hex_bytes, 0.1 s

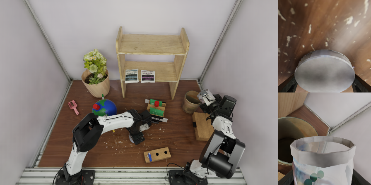R 435 707 526, 6 47 88, 76 -60 26, 78. L -30 869 351, -2 100 -1, 51 0 -86, 93. Camera 883, 0 77 64, 100 0 0

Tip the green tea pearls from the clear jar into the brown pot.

8008008008008008005248087FF7E1800800800000
